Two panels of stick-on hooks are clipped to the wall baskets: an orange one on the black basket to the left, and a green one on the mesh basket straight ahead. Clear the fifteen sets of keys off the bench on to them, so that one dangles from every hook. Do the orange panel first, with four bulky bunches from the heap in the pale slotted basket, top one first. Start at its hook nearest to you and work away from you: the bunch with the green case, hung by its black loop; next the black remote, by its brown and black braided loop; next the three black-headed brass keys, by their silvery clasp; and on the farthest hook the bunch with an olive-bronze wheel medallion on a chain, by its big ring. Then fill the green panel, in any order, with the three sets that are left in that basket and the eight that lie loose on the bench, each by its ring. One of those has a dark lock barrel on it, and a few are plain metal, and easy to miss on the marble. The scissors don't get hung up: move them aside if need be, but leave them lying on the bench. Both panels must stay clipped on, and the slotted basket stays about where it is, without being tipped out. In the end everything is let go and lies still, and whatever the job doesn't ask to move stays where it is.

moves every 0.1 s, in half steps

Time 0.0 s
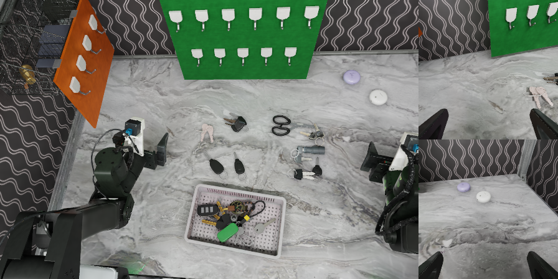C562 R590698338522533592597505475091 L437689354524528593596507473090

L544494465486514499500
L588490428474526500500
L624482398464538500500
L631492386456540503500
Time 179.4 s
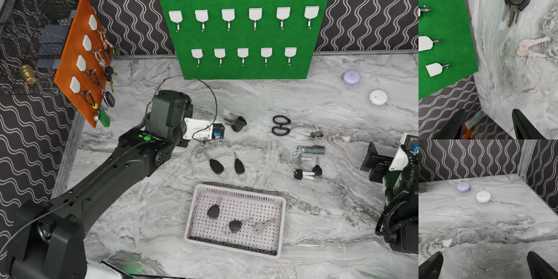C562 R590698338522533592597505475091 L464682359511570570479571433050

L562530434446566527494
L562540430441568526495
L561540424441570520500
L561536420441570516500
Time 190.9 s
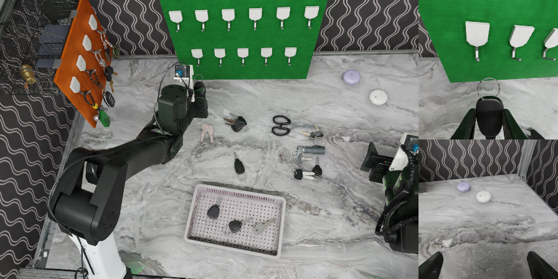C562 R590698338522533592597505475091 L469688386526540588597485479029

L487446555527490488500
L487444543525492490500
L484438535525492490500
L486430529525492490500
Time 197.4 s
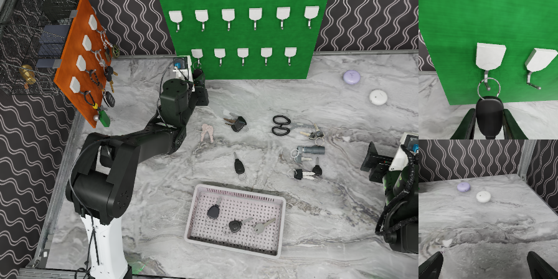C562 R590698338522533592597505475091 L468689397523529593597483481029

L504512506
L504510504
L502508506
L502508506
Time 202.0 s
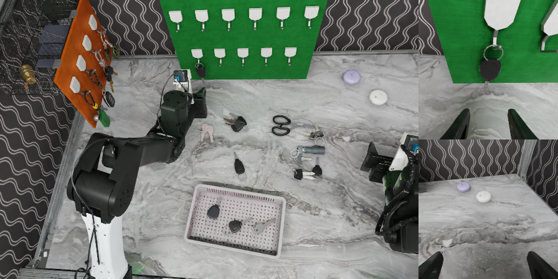C562 R590698338522533592597505475091 L466696391522535591597483482042

L521392423491502489500
L543416411471504484500
L560458396445504483500
L567494384427502485500
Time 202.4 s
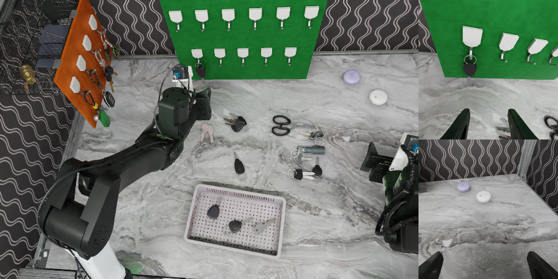C562 R590698338522533592597505475091 L473684379528543586595474482042

L570514377415496489500
L570518369411494494500
L565526360408488500500
L559532352408482506500
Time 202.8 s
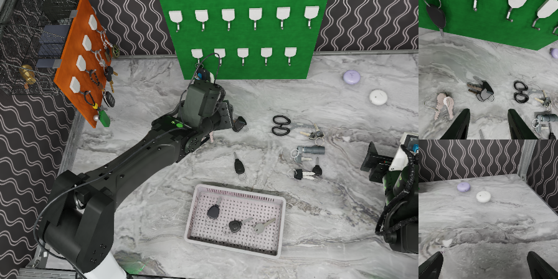C562 R590698338522533592597505475091 L488684363530571564593465494042

L553548348409476516500
L548572345405474524500
L522586366418476529500
L497582392434478530500
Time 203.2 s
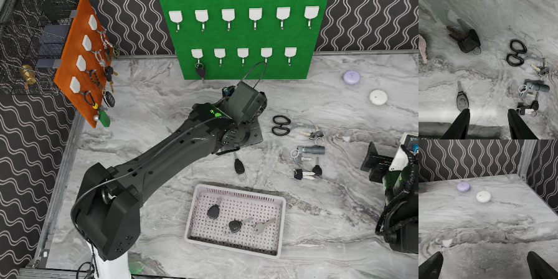C562 R590698338522533592597505475091 L501693345521591535595473513042

L475572425454482527500
L471560452467488522500
L474556468475492520500
L480554475479496517500
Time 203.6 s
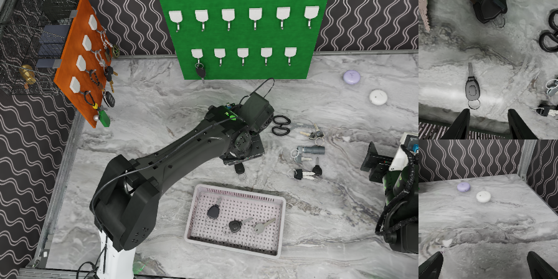C562 R590698338522533592597505475091 L499703339511597522596484522042

L483556477481496517500
L485554479481498517500
L485532481485498513500
L487512485489498509500
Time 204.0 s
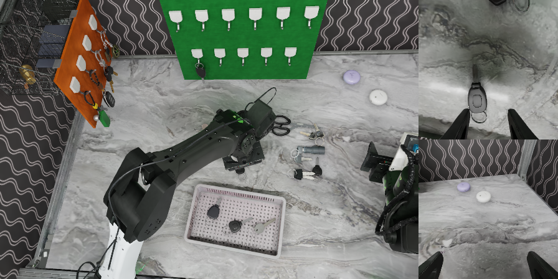C562 R590698338522533592597505475091 L497713338504599516597492523042

L489496485492498506500
L491490485492500506500
L491492485492500506500
L489492485492498506500
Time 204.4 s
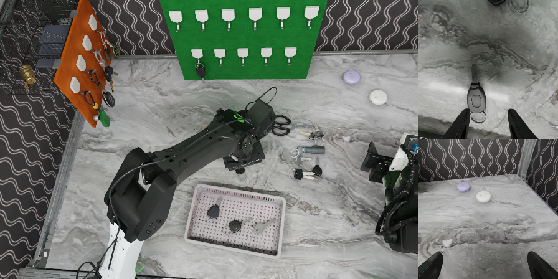C562 R590698338522533592597505475091 L498713338505599516597492523042

L487496483492498506500
L487496483492498506500
L487496483492500506500
L487496483492500506500
L487496483492500506500
L487496483492500506500
L487496483492500506500
L489496485492500506500
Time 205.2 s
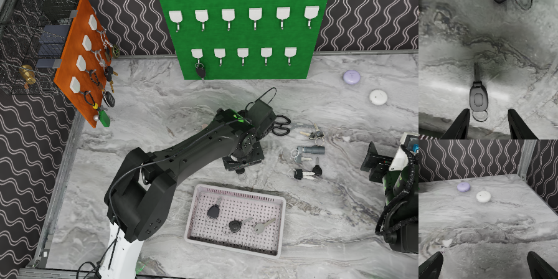C562 R590698338522533592597505475091 L497713338504599515597493524042

L493496488494500504500
L496496494
L496498494
L498498496
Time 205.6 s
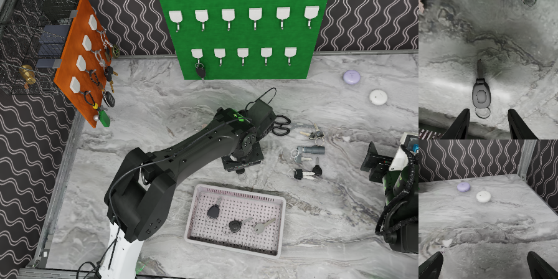C562 R590698338522533592597505475091 L496712337502599513597495524042

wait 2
L498504498
L496510498498500502500
L494516496
L492522495496500504500
L490524493494502506500
L489530491494502506500
L489530491494502506500
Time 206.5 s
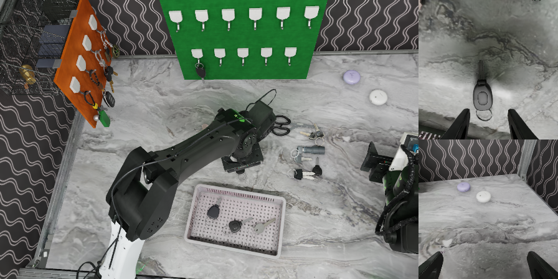C562 R590698338522533592597505475091 L496714337501599512597496524042

L487530491494502506500
L488528493494502506500
L487530491494502506500
L487532491492502506500
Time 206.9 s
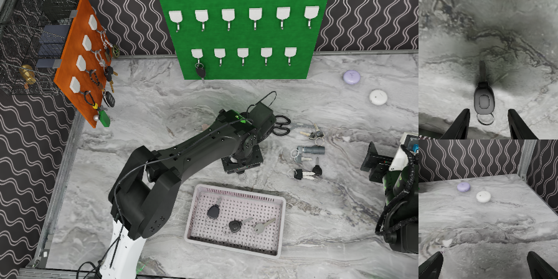C562 R590698338522533592597505475091 L496716336500599510597497524042

L487532491492502506500
L487532491493500508500
L487532491492500506500
L488528493494500506500
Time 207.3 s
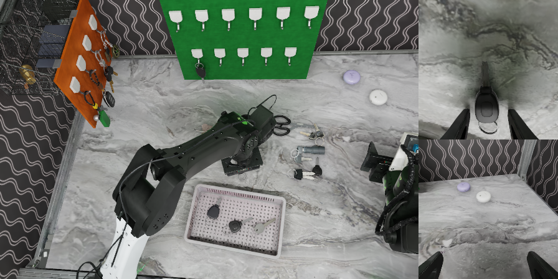C562 R590698338522533592597505475091 L495719335498600508597500524042

L492520495
L492514497
L500500500500500500500
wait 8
L500502500500500500495
L498506498498500500495
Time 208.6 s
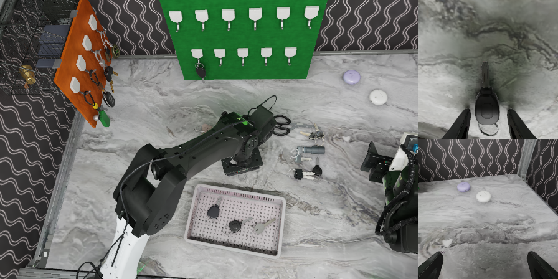C562 R590698338522533592597505475091 L495720335498600508597500524039

L498506498498500502494
L498506498498500502494
L498506500500500500494
L498506500500500500494
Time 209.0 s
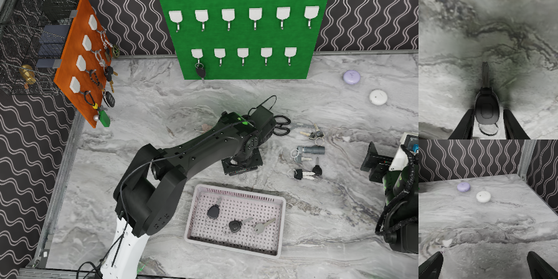C562 R590698338522533592597505475091 L495720335498600508597500524031

L498506498498500502494
L498506498498500502494
L498506498498500502494
L498506498498500502494
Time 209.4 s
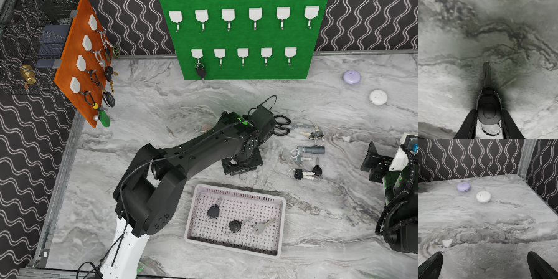C562 R590698338522533592597505475091 L495720335498600508597500524025

L498506498498500502495
L498506498498500502495
L498506498498500502507
L498506498
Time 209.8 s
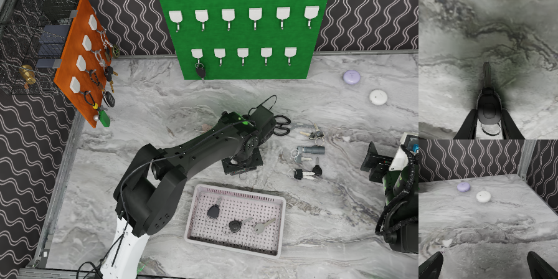C562 R590698338522533592597505475091 L495720335498600508597500524025

L498506498
L498506498
L498506498
L498504498
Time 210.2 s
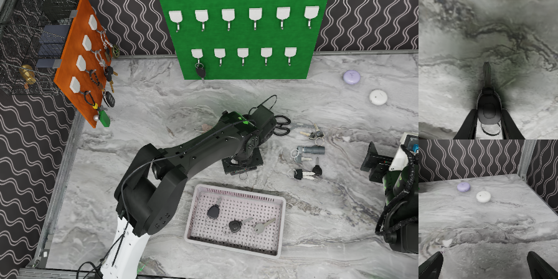C562 R590698338522533592597505475091 L495720335497600508597501524025

L498504498
L498504498
L498504498
L498504498
L498504498
L498504498
L496504498
L498504498
L498504498
L498504498
L498504498
L502472504506500494500
L509438509513500487500
L513406513519500481500
L517374517525500476500
L519356523530508474500
L516356525533514476500
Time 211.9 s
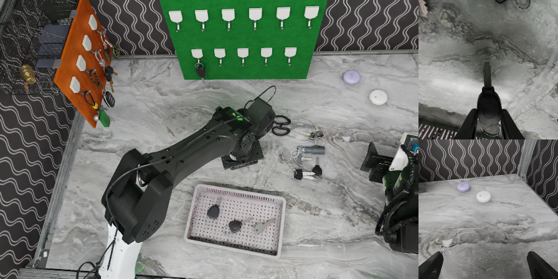C562 R590698338522533592597505475091 L497708337505599515597492522025

L506382532533536490500
L496404538536554502500
L491418549541568511500
L490414557545574515500
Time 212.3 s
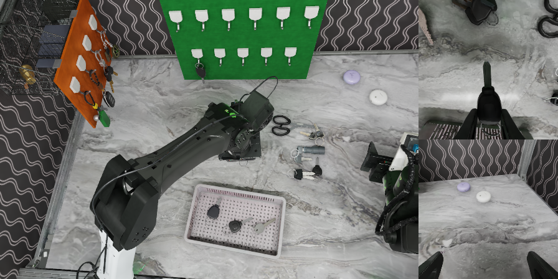C562 R590698338522533592597505475091 L497701339508597521600492501025

L490408565547578517500
L490404567549578519500
L490402569552578523500
L492398569552578523500
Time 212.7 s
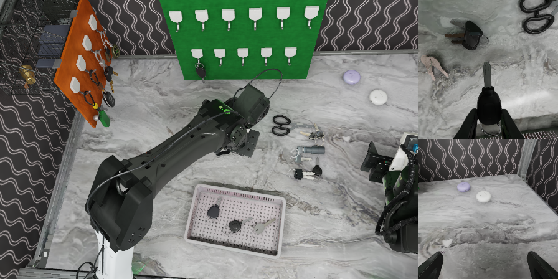C562 R590698338522533592597505475091 L495698345507595530593505463025

L494396570554576527500
L492396571554576529500
L493396573554574531500
L492396571552572533500
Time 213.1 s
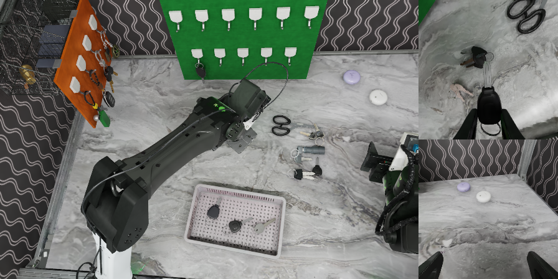C562 R590698338522533592597505475091 L494693352506591542566528430025

L490396571552570535500
L490396571552568537500
L490394571553566541500
L490394569553566543500
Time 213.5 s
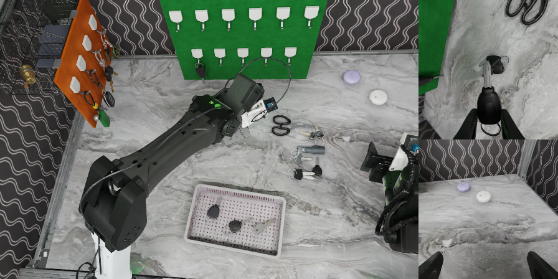C562 R590698338522533592597505475091 L492690359503585552530549418025

L490396569551564545500
L488396569551562547500
L486398567549558549500
L486402567549556551500
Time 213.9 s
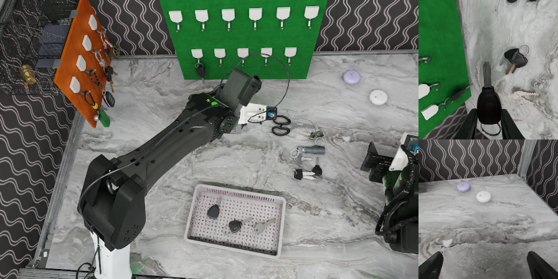C562 R590698338522533592597505475091 L491686365502580561493561421025

L486406565548554555500
L486410563546552557500
L486418567543546553500
L486426571541540550500
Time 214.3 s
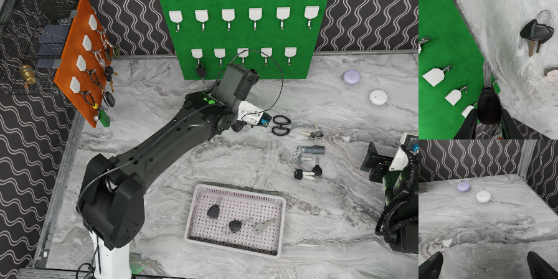C562 R590698338522533592597505475091 L489681373499570571450562439025

L491444583534528536500
L496462594528518524500
L502474598523510511500
L506468596522504501500
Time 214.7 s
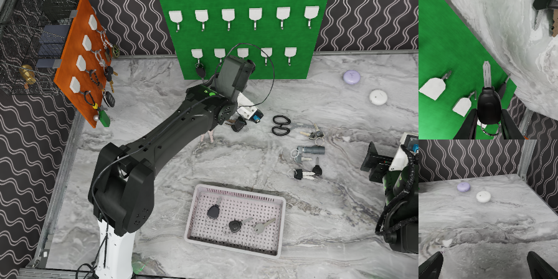C562 R590698338522533592597505475091 L488685384496567574434554447025

L507460580522502495500
L512456567521502491500
L513450547519502489500
L512446533519502487500
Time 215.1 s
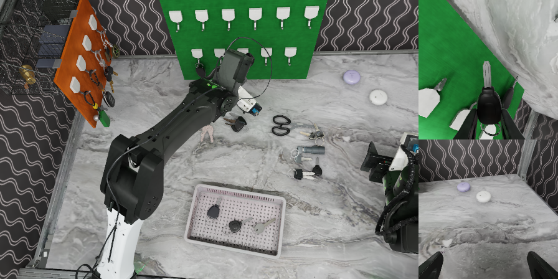C562 R590698338522533592597505475091 L488688391495566575433553448025

L510440525519502487500
L507438524519500487500
L507440524519500487500
L505440524519500487500
L505440524519500487500
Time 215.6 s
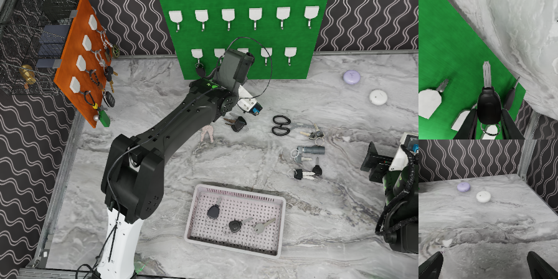C562 R590698338522533592597505475091 L488688391495565575433554449025

L505440522517500487500
L505442522517500487500
L505442522517500487500
L505442522517500489500
L503442522517498489500
L503442522517498489500
L503440522517498487500
L503442522517498487500
L503442522517498489500
L503440522517498487500
L503442522517498487500
L503442522517498489500
L503442522517498489500
L503442522517498487500
L503442522517498487500
L503442522517498487500
L503442522517498489500
L503442522517498489500
L505444520517498489500
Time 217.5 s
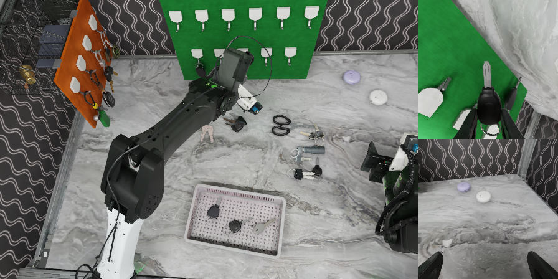C562 R590698338522533592597505475091 L488687392496565576433554450025

L505446518515500489500
L505448516515500489500
L505448516515500489500
L505448516515500489500
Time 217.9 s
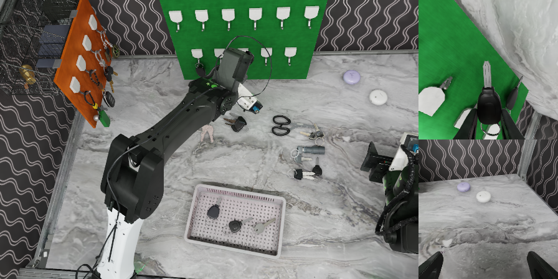C562 R590698338522533592597505475091 L489687392496564576433555450025

L503450516515500491500
L503450514513498491500
L503452514513498491500
L503452514513498491500
L503452514513498491500
L503452514513498491500
L503452514513498491500
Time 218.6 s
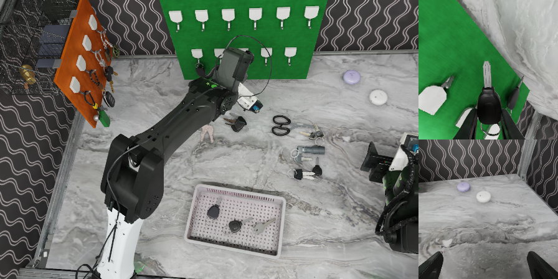C562 R590698338522533592597505475091 L489686392497564577433556451025

L503454512513498491500
L501460510512498493500
L498466506508500494500
L498468504506500496500
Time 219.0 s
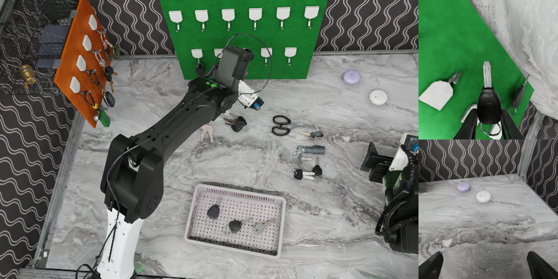C562 R590698338522533592597505475091 L489685394498562579434558452025

L498470502506500496500
L500470502506500496500
L500472500506500496500
L502472500506500496500
L500478504506500496500
L500482508506500496500
